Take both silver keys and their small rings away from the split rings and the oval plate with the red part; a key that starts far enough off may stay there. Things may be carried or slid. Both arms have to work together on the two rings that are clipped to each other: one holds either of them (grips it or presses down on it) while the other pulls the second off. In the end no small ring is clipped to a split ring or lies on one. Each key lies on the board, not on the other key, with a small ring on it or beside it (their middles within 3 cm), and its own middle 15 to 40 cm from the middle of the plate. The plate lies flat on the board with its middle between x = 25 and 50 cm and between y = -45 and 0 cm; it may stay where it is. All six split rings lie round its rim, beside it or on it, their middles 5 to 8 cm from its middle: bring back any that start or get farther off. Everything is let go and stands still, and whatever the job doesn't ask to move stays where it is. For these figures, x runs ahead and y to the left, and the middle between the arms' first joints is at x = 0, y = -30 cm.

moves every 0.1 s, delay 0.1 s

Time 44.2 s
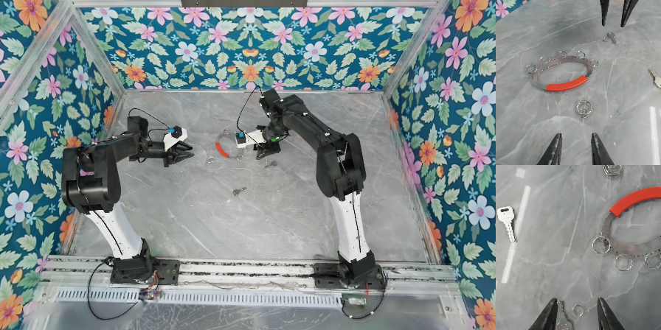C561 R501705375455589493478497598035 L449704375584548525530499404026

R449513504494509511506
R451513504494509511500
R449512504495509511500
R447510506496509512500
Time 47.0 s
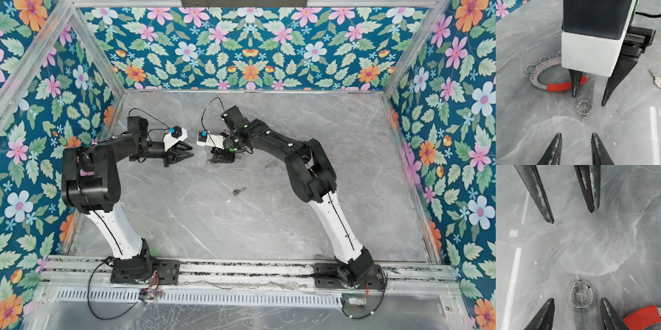C561 R464714377431572500501501600040 L449704375584548525530499404026

R501498501
R501498501
R501498501
R501498501
R501498501
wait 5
R498503501500497500500
R496506502500494500500
R495509502500492501500
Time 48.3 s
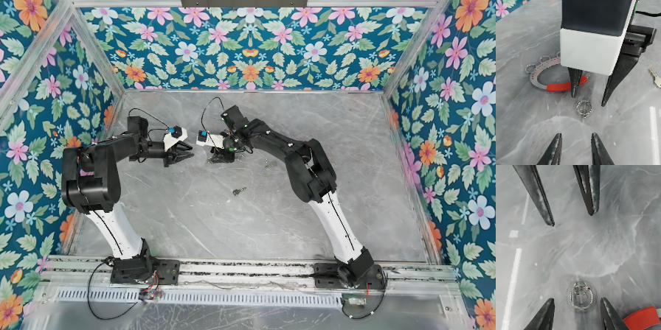C561 R463713377430572500500500600040 L449704375584548525530499404026

R497513499499493500500
R499516495498493499500
R500514496499494499500
R499511498500495500500
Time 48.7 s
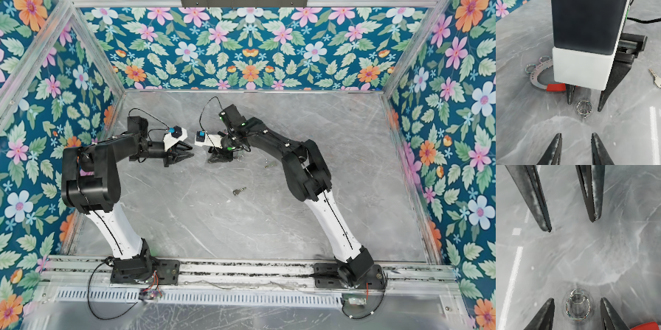C561 R461716377430572495494501600040 L449704375584548525530499404026

R500511498500496500500
R500511498
R500509499
R500507499
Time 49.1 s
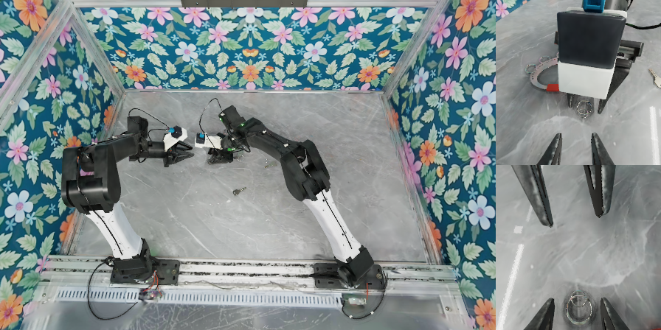C561 R461717377431572494493501600040 L449704375584548525530499404026

R500507499
R500506500
R500506499
R500506500
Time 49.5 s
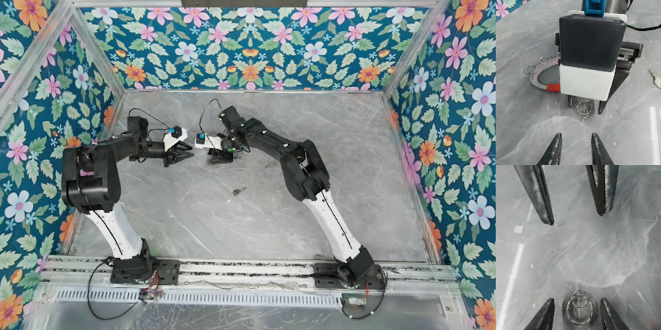C561 R461718377431572494492501600040 L449704375584548525530499404026

R501503500
hold
hold
hold
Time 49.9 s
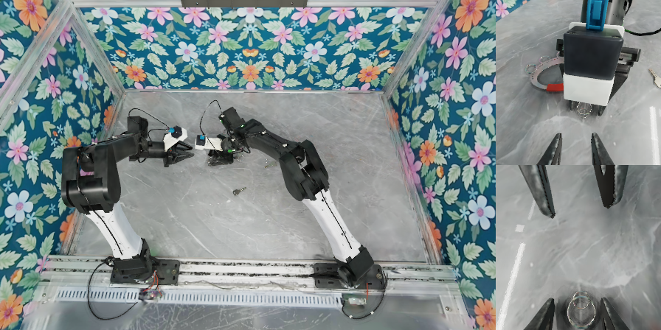C561 R461719377431572493491501600040 L449704375584548525530499404026

hold
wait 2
R499499500500501500476
R499499500500501500476
R500499500500500500487
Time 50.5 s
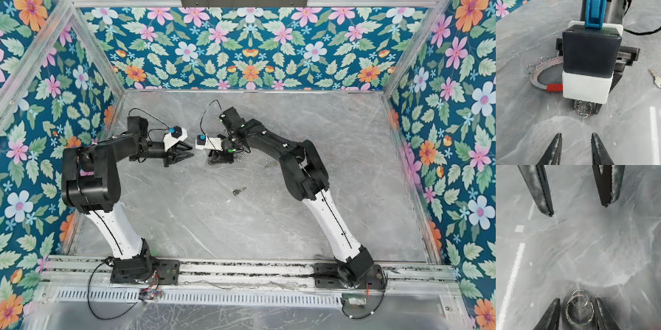C561 R461719377430572493491501600027 L449704375584548525530499404026

R500499500500500500494
R500499500500500500494
R500500500500500500494
R500491500500500500504 L501500500500502499500
R500482500 L501500500501504497500
R500474500 L504500501501506495500
R500467500 L506501502501507494500
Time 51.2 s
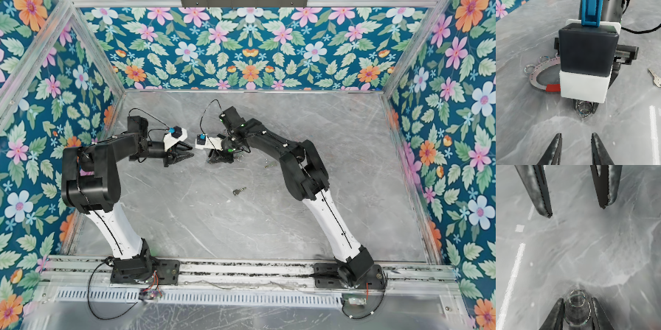C561 R461718377431572493491501600023 L449704376585547524527500404026

R502464500499499505500 L511502501501508493500
R505461499498497511500 L515501500501509492500
R510461502498495517500 L520500501501509492500
R514459504499494521500 L524499501500508493500
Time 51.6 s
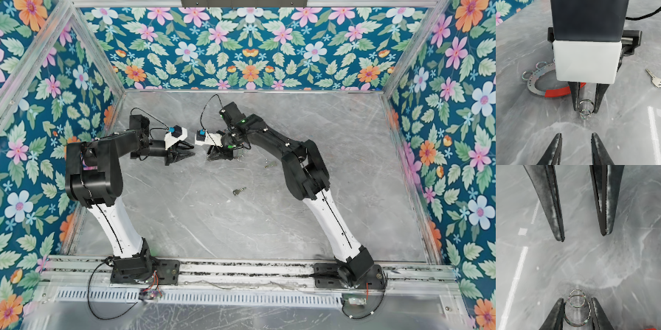C561 R462714377428568490490504599023 L450705377588544520523500403026

R509463505501494519500 L521499499500506494500
R505471503502494519500 L518496501500504495500
R502478500502493518500 L515495503500502496500
R502484497501493517500 L515495503499501497500
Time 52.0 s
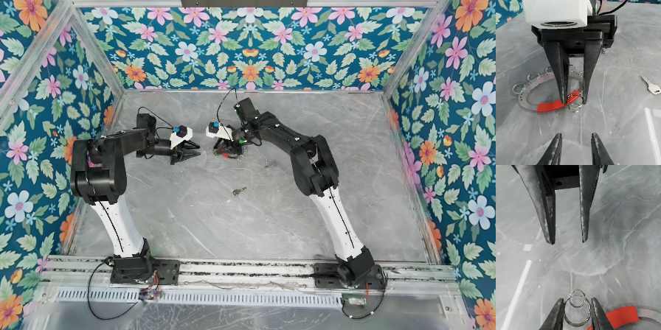C561 R467710380418556487488505599023 L455704377590541516518500402026

R501483498502494515500 L515495502499501497500
R500483500503495513500 L513498502499501497500
R501484500502496511500 L510502501
R500485500502496510500 L510505500
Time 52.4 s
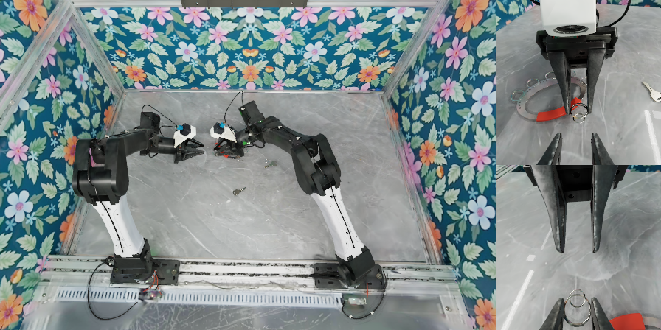C561 R467709380412545482482504598023 L459703378590540516517500402026

R500488498501496508500 L510508499
R500491497500497506500 L509508498
R500494497500498504500 L507507498
R501497497 L505507498
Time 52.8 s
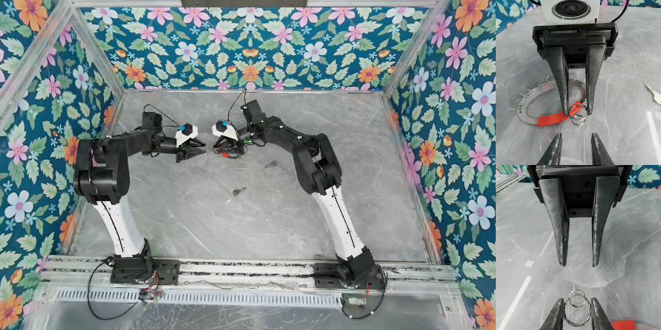C561 R467707380410540481480501598023 L460703378590539516517501402026

R501497497 L505507497498501499500
R501497498 L504506497
R501497498 L503503497
R501496499
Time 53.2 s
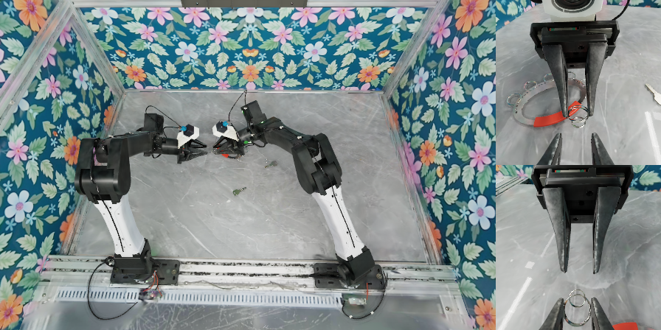C561 R467707380410538480479501598023 L461705378591539515517499401026

R501497500
R501495500
R500495501
R500495500
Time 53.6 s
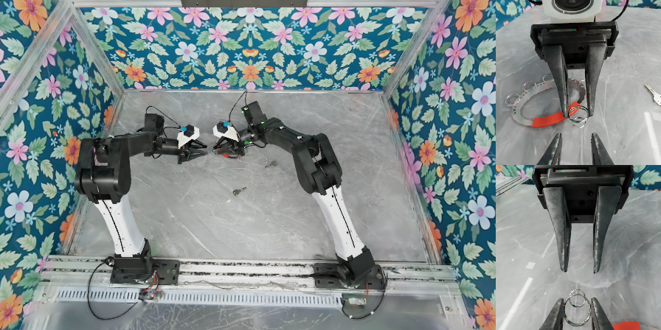C561 R467708379410538480479502598023 L461705378591539515517499401026

R500495500
R500495500
R500495500 L503503500
R500496500 L506505501
R500497500 L508506501
L506504502
L505504503
